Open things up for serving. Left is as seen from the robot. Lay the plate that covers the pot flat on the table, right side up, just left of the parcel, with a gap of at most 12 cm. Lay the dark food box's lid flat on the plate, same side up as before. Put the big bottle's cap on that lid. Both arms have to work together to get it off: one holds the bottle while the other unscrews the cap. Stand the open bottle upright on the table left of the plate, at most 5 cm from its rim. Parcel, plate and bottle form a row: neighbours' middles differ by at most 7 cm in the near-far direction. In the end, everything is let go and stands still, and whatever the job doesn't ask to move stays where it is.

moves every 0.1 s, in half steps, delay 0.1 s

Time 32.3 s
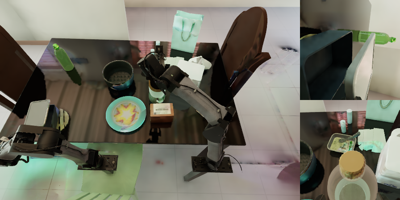C559 R506645385499548588600499502054 L342695329482534592494406533010

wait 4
L500504500
hold
L508504501498502499492
L517504505499506497492
L541506510499514497492
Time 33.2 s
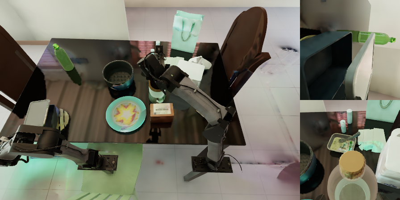C559 R506645385499548588600499502054 L342695329482534592495406533009

L565506516499520497492
L602508525500532496492
L633506535500542496492
L666504542502552494492
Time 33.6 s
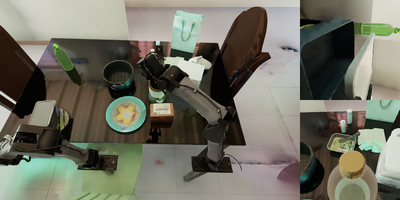C559 R506645385499548588600499502054 L351697331492536593500407536009

L689500545503558493492
L707502544502562490492
L714502542501562487492
L714504538500562489492
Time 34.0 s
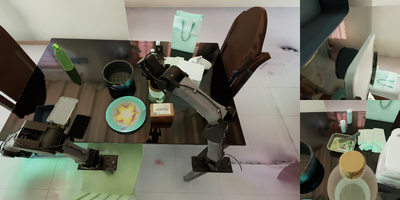C559 R506645385499548588600499502054 L376698339520535592512406533009

L708504531497560490492
L697508525496558490492
L688510521492556488492
L674514518490552487492
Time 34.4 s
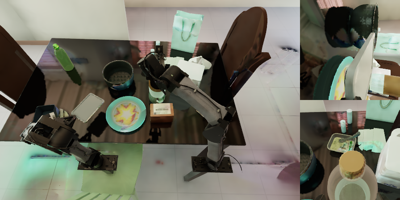C559 R506645385499548588600499502054 L405698346549534581523406525009

L661518518489546489492
L642520517491540490492
L628522520491536490492
L604522521491528490492
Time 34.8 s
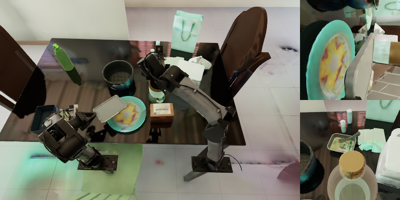C559 R506645385499548588600499502054 L430700349570536562531407519009

L589522519493522491492
L565524516493514491492
L549526512495510491492
L527544507494504493492
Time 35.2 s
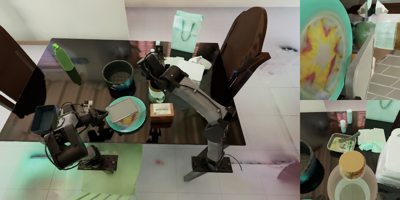C559 R506645385499548588600499502054 L442702352578535552531406516009

L515560500494500493492
L509576495492498494492
L507580492493500495492
L507568494
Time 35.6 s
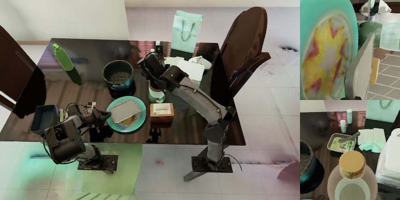C559 R506645385499548588600499502054 L443711353578535552529406519009

L507558492
L508542490
L509536489
L511526485
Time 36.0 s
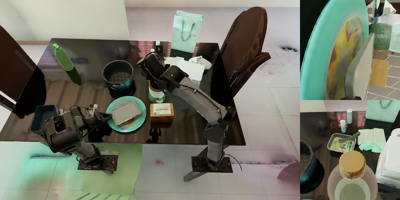C559 R506645385499548588600499502054 L442717354578535552530406517009

L511522483
L512518481493500495492
L513518479493500495492
L514518477492502494492
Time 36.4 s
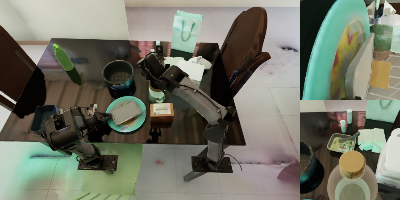C559 R506645385499548588600499502054 L442718354578534553531406515009

L514516477492502494492
L512514481491502496492
L511508485494502498492
L507504492
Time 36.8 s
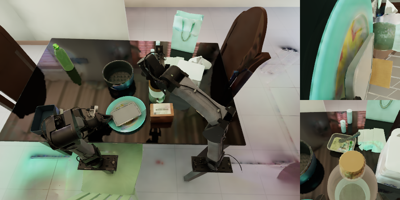C559 R506645385499548588600499502054 L443719352578535552529406518009

L504502495
hold
hold
hold
L501500498500500500514
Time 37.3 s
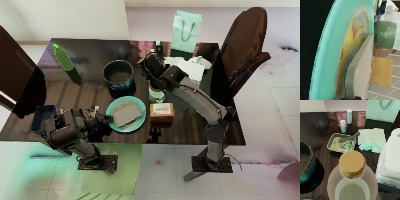C559 R506645385499548588600499502054 L443720352579535551529406518009

L500500500500500500514
L500500500500500500511
hold
hold
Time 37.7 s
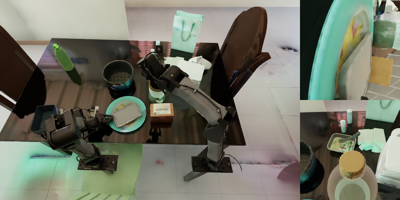C559 R506645385499548588600499502054 L443719352579534551529406518022

hold
L498500499498500506500
L498500499494500508500
L497500501487500521500
L494500504482498534500
L486498507472496551500
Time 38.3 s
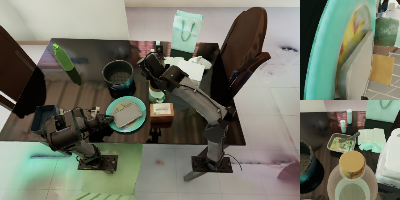C559 R506645385499548588600499502054 L445719350578540548534408521022

L479498509466494562500
L467494502462492560500
L456496491461488558500
L446478478468486541500
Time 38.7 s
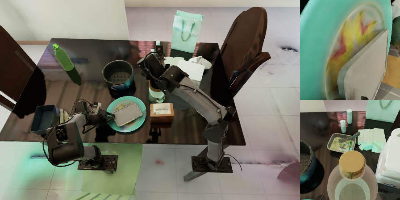C559 R506645385499548588600499502054 L445717352565564540557423530022

L447458472478488528500
L462440482492496514500
L477430493504504506500
L511424515522524500500
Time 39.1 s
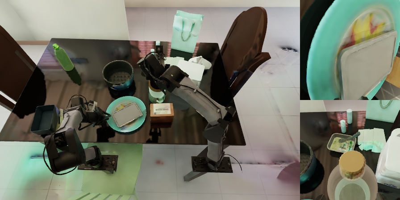C559 R506645385499548588600499502054 L440710350559572537562430536022

L535416532538538496500
L565400557559556492508
L586390574574568487508
L596386587587574484514
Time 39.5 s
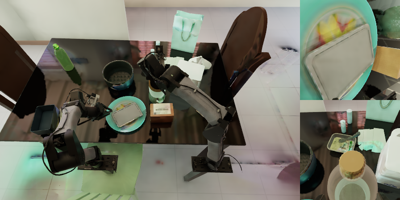C559 R506645385499548588600499502054 L448699354570562534564424506029

L596384598599572480511
L598380603609568478515
L599376606616564474510
L596376604615556472515
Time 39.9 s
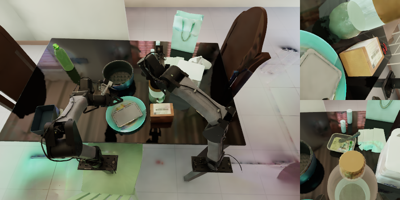C559 R506645385499548588600499502054 L463688365588540526548426453048

L591376600614550469511
L580382589605540470515
L572386582596534470510
L562390571587526473515
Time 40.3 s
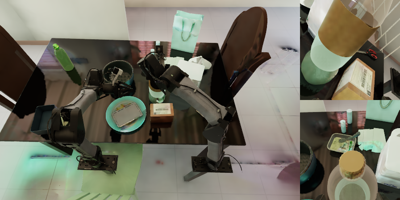C559 R506645385499548588600499502054 L476679378597517517523450417068

L556394564578520474511
L553400556572514473511
L553404550567512473506
L549410544562508476500
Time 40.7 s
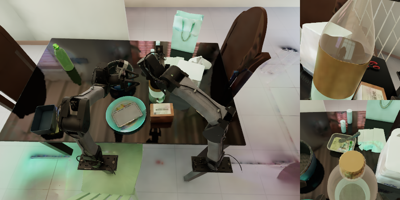C559 R506645385499548588600499502054 L486671387600502508508474404083

L543412537557506476500
L534422529545502480500
L528436522535498482500
L515452517523496486500
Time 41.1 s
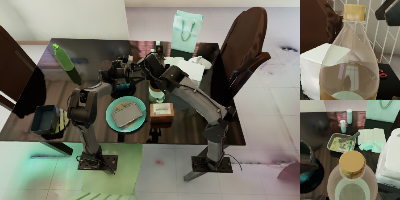C559 R506645385499548588600499502054 L493665391600493500500493400083

L507462516515492489500
L499470519510490491500
L498474521507490492500
L498474521507490492500
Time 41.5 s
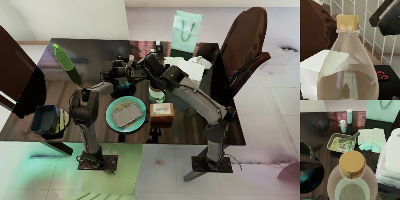C559 R506645385499548588600499502054 L494664390600492499499497400083

L498474521507490492500
L499478519507490492500
L498486516502492494500
L499494513500494496500
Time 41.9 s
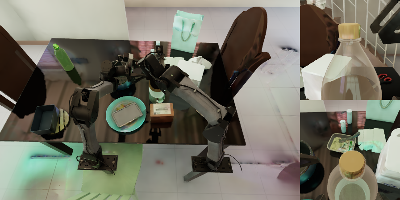C559 R506645385499548588600499502054 L494661392599489501501501400083

L498498510
L498498506
hold
hold
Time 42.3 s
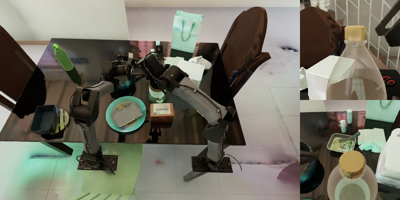C559 R506645385499548588600499502054 L494660393599488503503500400083

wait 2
R500502506 L507500499
R500502511 L516498498
R499506528 L537496500
R499508545 L560496501
R496510557 L575498503
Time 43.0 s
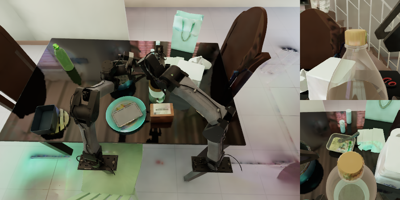C559 R507647387501549587600497500054 L498659393599487502502502400083

R491500559 L578502506
R488486551505496509500 L563510511494496504500
R485476546506496511500 L550516514494496504500
R485474537506494511500 L536518513494496504500
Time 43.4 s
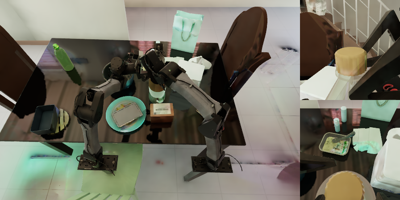C559 R508650395503551586600495499054 L509656392599487501501503400083

R486480529505494509500 L529516510494496504500
R488484519505494509500 L519516506494498504500
R488484514505496509500 L514514503
R486482514505496509500 L507512503
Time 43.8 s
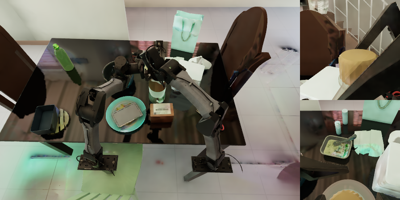C559 R508649397502551586600496500054 L512657393599487503503501400083

R488484513505496509500 L506514502
R488484513505496509500 L506514500
R489484511505496509500 L506514500
R491486511506498507500 L504512500
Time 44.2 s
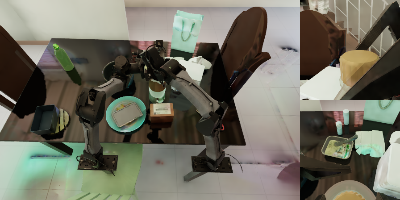C559 R507649397501550586600497501054 L512657393599487503503501400083

R493486508504498506500 L504512502
R493490506 L502510501
R497496503 L501510503
L500506500
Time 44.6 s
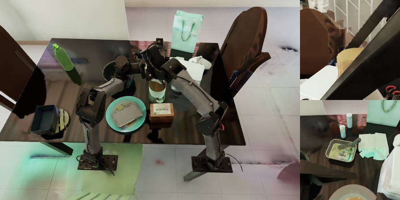C559 R506647398499548588600500502054 L512658393599488503503501400083

L500506500
R500504500
R500504500
hold
hold
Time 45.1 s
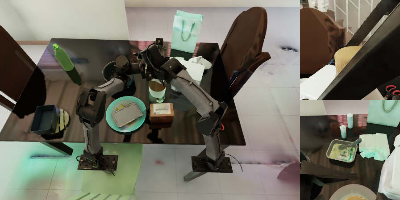C559 R506647399499548587600500502054 L512658393599488503503500400083

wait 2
R503500499500500500495 L500502500500500500495
R503500499500500500495 L500502500500500500495
R503502499500500500492 L500502500500500500492
R501500498500500500492 L497502501500500500492
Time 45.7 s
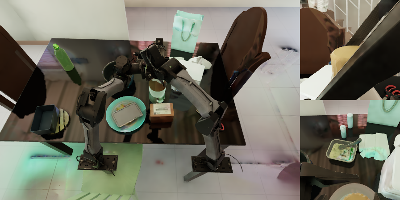C559 R506647399499548587600500502047 L513658393599488502503500400077

R501502498500500500492 L497502501500500500492
R501500498500500500492 L497502501500500500492
R501500498500500500492 L497502501500500500492
R499498497500500500492 L498502499500500500495
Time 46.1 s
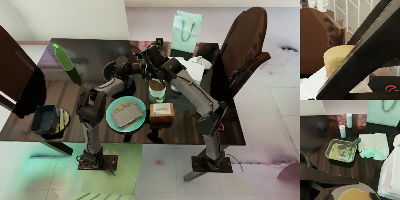C559 R507647399499549587600500501035 L512658393599488503503500400071

R497500497500500500492 L498502499500500500495
R497498497500500500492 L501502498500500500506
R499500497500500500492
R499500497500500500495
